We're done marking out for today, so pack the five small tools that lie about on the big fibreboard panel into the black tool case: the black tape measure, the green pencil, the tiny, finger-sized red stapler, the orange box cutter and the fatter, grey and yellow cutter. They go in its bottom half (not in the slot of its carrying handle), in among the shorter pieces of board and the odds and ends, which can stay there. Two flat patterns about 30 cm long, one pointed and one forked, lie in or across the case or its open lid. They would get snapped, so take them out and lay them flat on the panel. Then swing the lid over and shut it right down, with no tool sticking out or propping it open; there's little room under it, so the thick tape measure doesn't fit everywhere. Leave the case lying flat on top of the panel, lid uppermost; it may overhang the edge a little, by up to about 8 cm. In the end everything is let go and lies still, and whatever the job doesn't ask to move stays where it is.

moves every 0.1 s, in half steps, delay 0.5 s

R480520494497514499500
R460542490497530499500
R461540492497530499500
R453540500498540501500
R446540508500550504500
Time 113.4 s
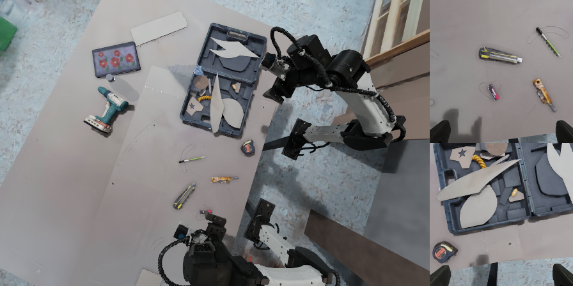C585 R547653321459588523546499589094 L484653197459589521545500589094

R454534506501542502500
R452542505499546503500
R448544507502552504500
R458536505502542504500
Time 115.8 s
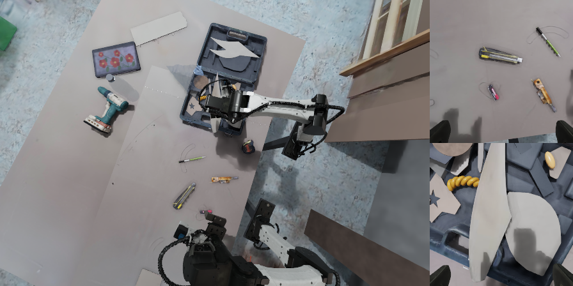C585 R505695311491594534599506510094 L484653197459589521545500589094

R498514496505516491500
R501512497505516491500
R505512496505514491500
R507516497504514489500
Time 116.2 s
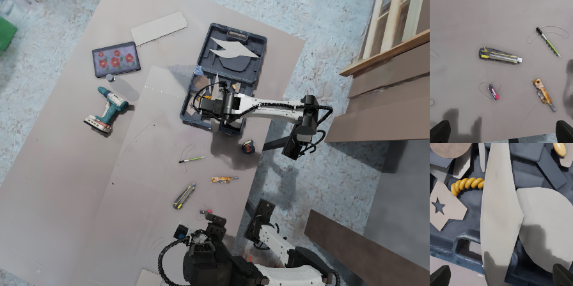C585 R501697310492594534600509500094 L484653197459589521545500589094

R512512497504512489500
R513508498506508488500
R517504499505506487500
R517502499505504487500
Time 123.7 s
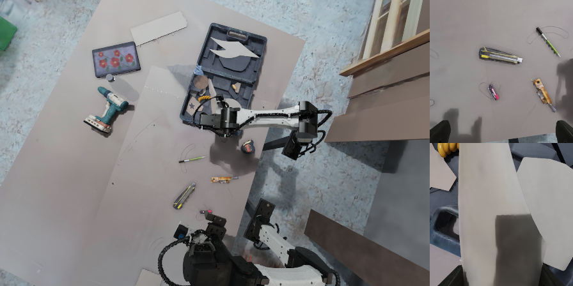C585 R506706298495595532598498520067 L484653197459589521545500589094

R501478422499458512500
R501478433499464512500
R500478425497460512500
R503480423497458512500
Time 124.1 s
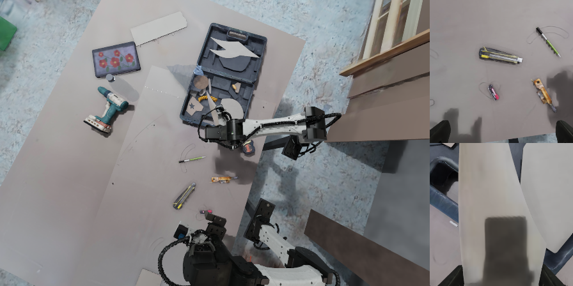C585 R509706286491595530592497539067 L484653197459589521545500589094

R501482433497464512500
R502490426497462512500
R501498422497460512500
R500498431496464511500
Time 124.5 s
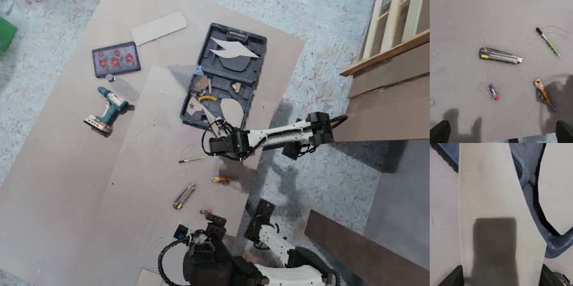C585 R511707276486595528583496555067 L484653197459589521545500589094

R495516438494470512500
R491534449495476513500
R492552455495478513500
R489540459495482513500
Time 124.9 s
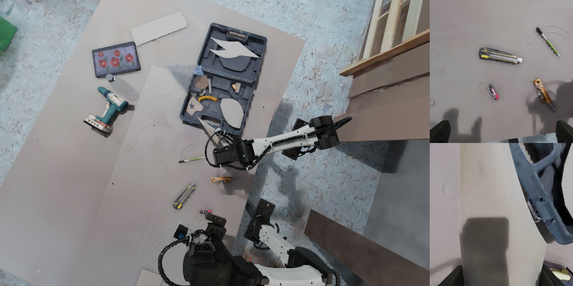C585 R513708268483595525573495568067 L484653197459589521545500589094

R480538467495488513500
R475538476495492513500
R482544480496494511500
R488542484497496508500
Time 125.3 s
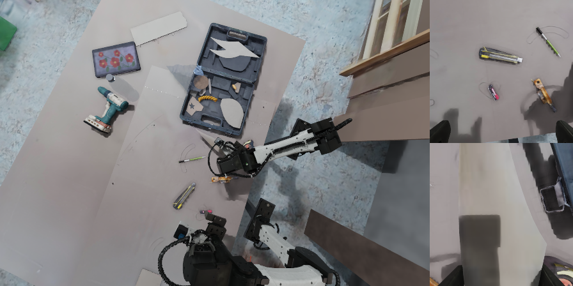C585 R516715260480596522561494579067 L484653197459589521545500589094

R485530483497496508500
R485524483495496509500
R485522483497496508500
R490524485497496508500
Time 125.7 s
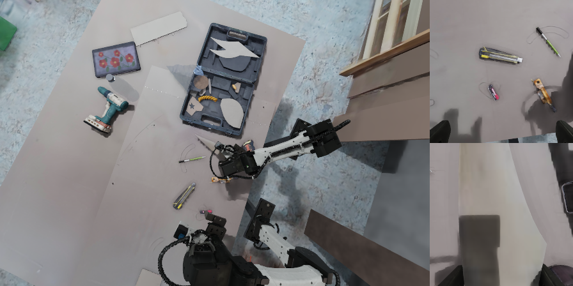C585 R515721258477595520558497581067 L484653197459589521545500589094

R490524485498496505500
R491518486498496505500
R490514485498496505500
R491512486496496506500
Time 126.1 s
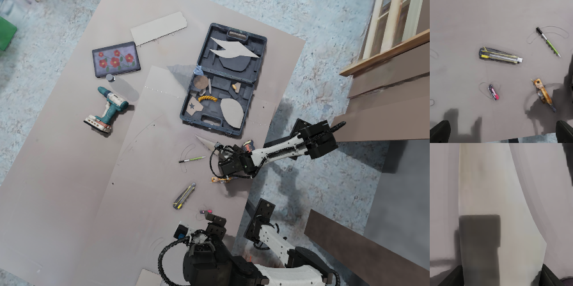C585 R515725257477595520558497581067 L484653197459589521545500589094

R493510486498496505500
R494510487498496505500
R494508487498496505500
R494506487498496505500
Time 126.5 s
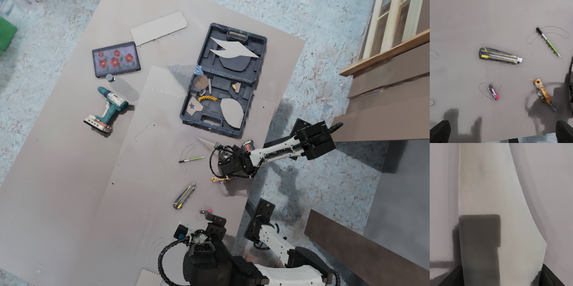C585 R515728257477595520558497581067 L484653197459589521545500589094

R496506486498496505500
R497506488498496505500
R497504488
R496502491
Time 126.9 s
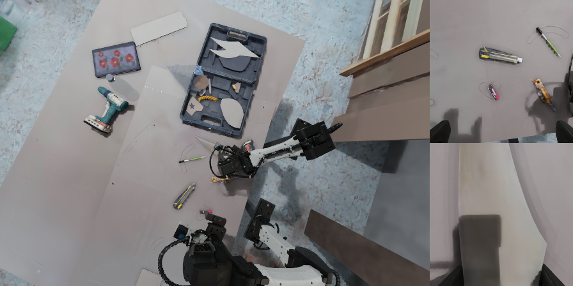C585 R514728257476595519558498581067 L484653197459589521545500589094

R496500495
hold
hold
hold
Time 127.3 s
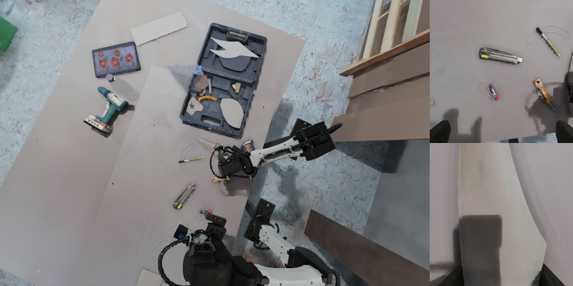C585 R514729256475595519558499582067 L484653197459589521545500589094

hold
R501500502500500500514
R500500500500500500514
R503500501501502497509
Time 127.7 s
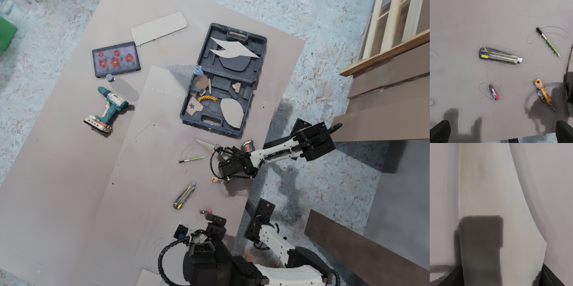C585 R514729255473595518557500582067 L484653197459589521545500589094

R504500503
R504500503
hold
hold
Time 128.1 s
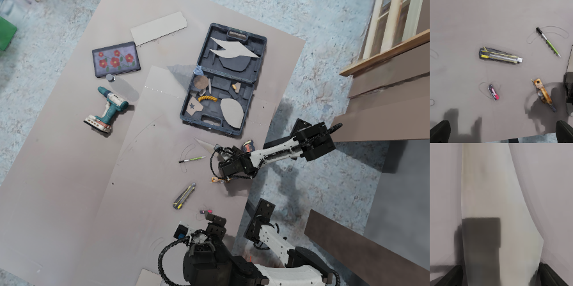C585 R513729255473594518557501582080 L484653197459589521545500589094

hold
R500464500
R503428501
R487402502498492501500
R477384502497486504500
R455396504494472507500
R442416508494460507500
R435444513494454505500
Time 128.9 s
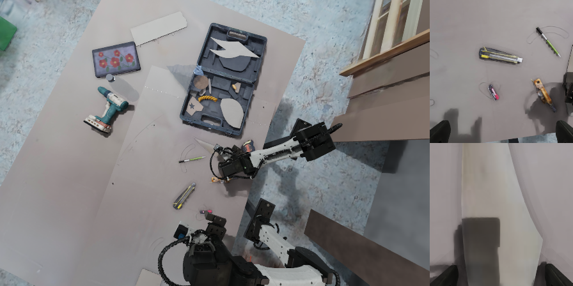C585 R513727255475595519557499582080 L484653197459589521545500589094

R432462510495448503500
R427478504494446501500
R425492500494444501500
R427494499494442501500
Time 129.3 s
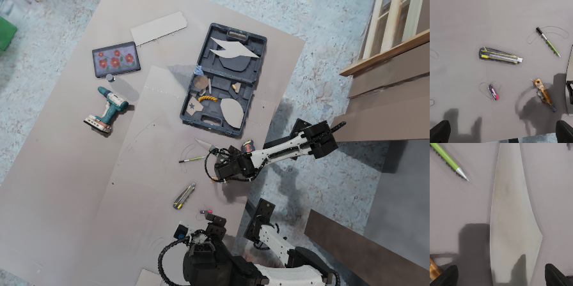C585 R506714254471595514548502588080 L484653197459589521545500589094

R427490499492442502500
R428486499492444502500
R437486499492450502500
R453488498492458502500
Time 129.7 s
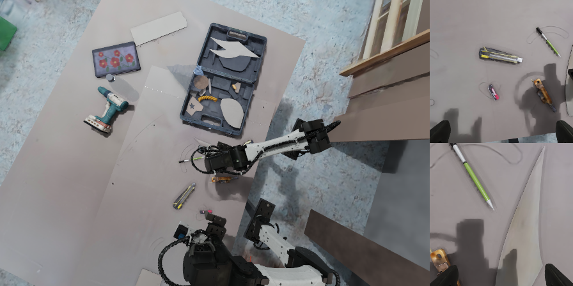C585 R495710256467594504528505596080 L484653197459589521545500589094

R474492497494470501500
R481492498496474500500
R479492499496476500500
R472490502494480501500
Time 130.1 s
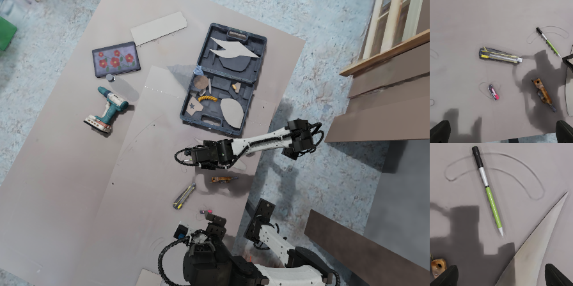C585 R483710256468594494504507600080 L484653197459589521545500589094

R476492505494482501500
R480494505494484501500
R482494504494484501500
R479492503494484501500
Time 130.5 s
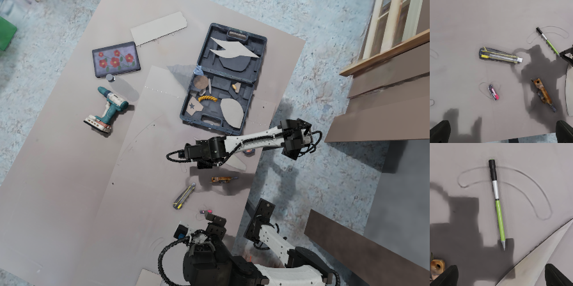C585 R479709255470595489490509599080 L484653197459589521545500589094

R482492504495486503500
R488492503496490502500
R495494504496494502500
R495494503496496502500
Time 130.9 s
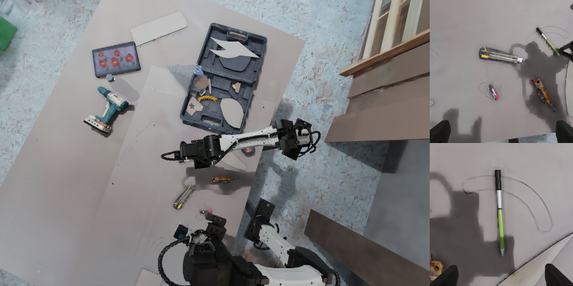C585 R476709256471595486484510598080 L484653197459589521545500589094

R493494503495496503500
R493494503495498503500
R493494503
R495496503
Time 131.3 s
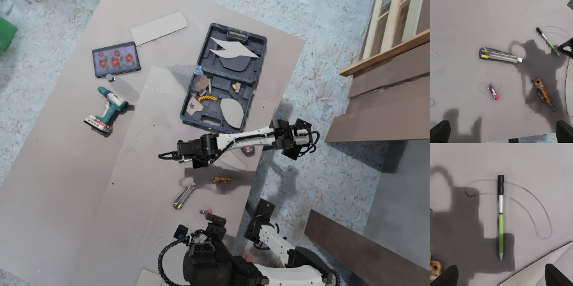C585 R474709256472595484479510597080 L484653197459589521545500589094

R496498500
R496498497
R497498499
hold
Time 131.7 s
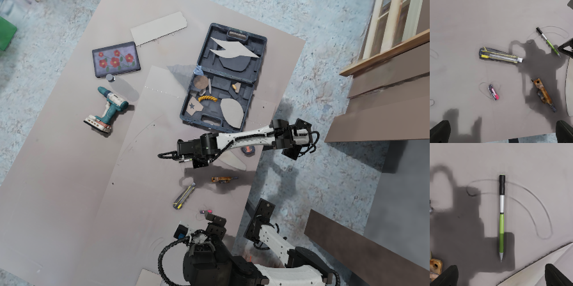C585 R474709256472594483478512597080 L484653197459589521545500589094

hold
hold
hold
hold
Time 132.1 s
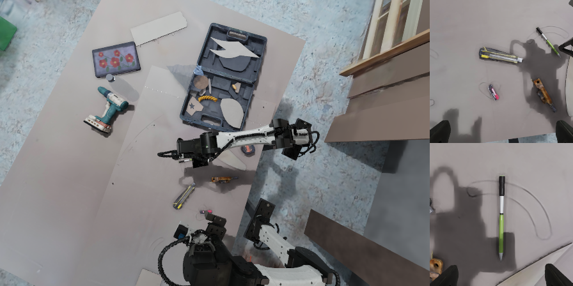C585 R474709256472594482478512597080 L484653197459589521545500589094

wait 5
R488528494501500502495
R481554489501498502495
R478576486500498500492
R487574486500500496492
R492568488500500496492
R492554488501500497492
R491548486500500500492
R495548485501500497492
R498544486501500497492
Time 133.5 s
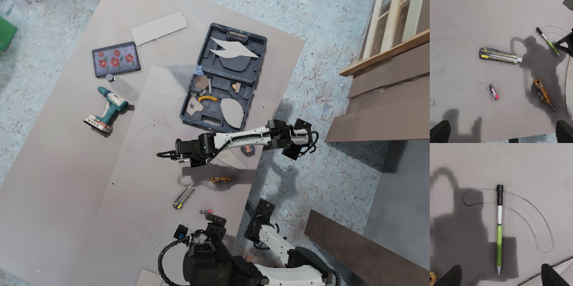C585 R471714256470594481478512597071 L484653197459589521545500589094

R501540484501500497492
R501534484501500497492
R503532483501500497492
R505536482500500496492
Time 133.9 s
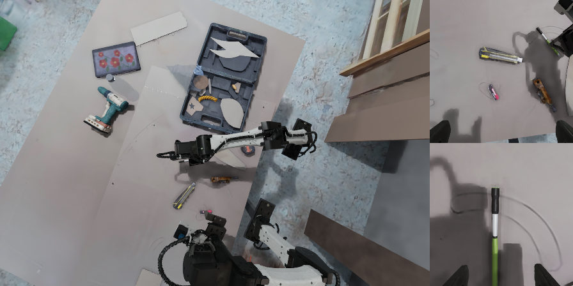C585 R468722255470594481478512597058 L484653197459589521545500589094

R505536482500500496492
R506530484502500495492
R507524483500500496493
R507516483
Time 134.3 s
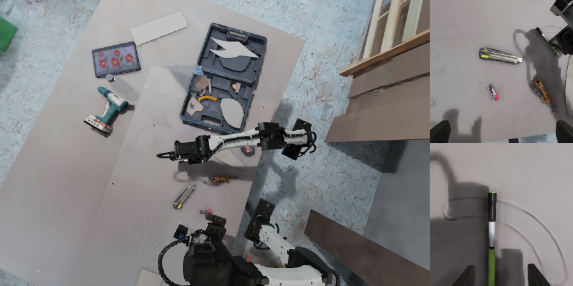C585 R467724255469593481478512597047 L484653197459589521545500589094

R506512484
R506510484
R507512483
R507512486
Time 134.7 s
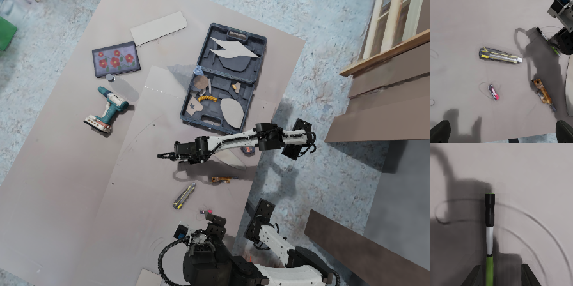C585 R467728255471594481478512597034 L484653197459589521545500589094

R506512493
R504510500
R504508505
R504506505
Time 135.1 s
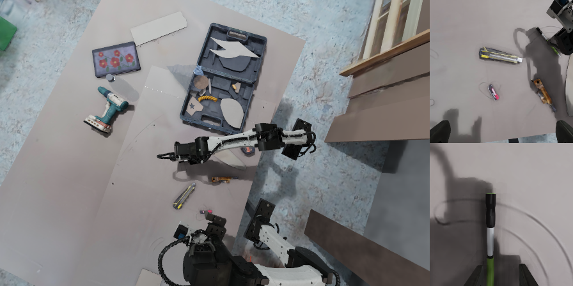C585 R467728254470594481477512597033 L484653197459589521545500589094

R504506505
R504506505
R504506505
R506506504
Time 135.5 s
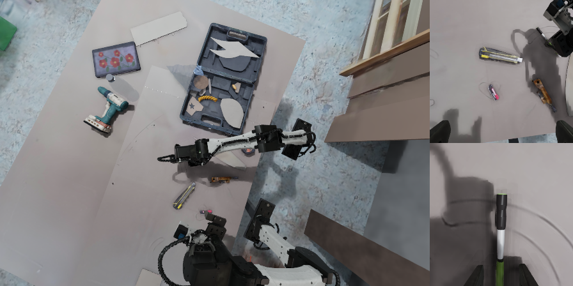C585 R467729252471594481477513597033 L484653197459589521545500589094

R504504505502500499468
R506504504501500497468
R506502504501500497488
R506502504501500497493
R506502504501500497493
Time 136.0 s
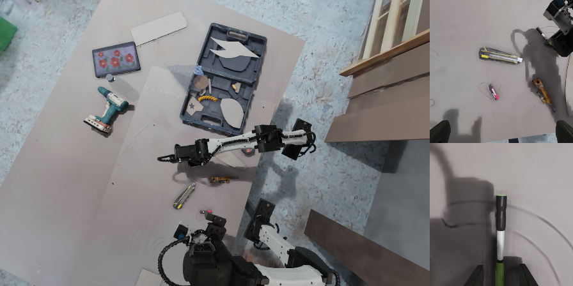C585 R467729252470594481478513597033 L484653197459589521545500589094

R506502504501500497493
R506502504
R506502504
R505502502
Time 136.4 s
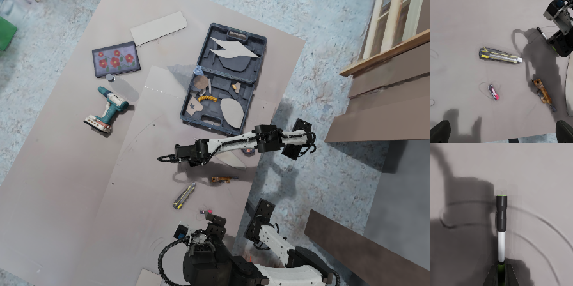C585 R467729252470593481478513597008 L484653197459589521545500589094

R507502501
R505502502
R505502502
R505502502
R505502502
R506456504
R509412505
R517382527502504499493
R517356545500510504493
R519368568500514509493
R517376587501520515493
R520396594500522518493
R512422567501516515493
R502434561500514518494
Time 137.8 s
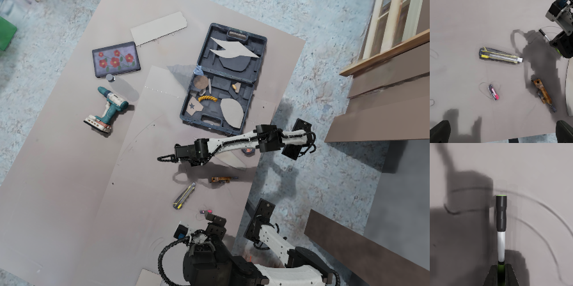C585 R471725254477596482479513597008 L484653197459589521545500589094

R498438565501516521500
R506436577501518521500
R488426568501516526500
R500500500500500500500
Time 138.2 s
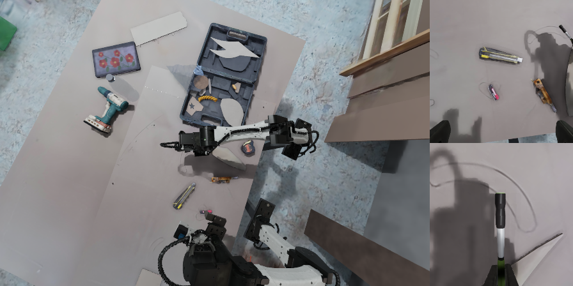C585 R478717268478596485490513599000 L484653197459589521545500589094

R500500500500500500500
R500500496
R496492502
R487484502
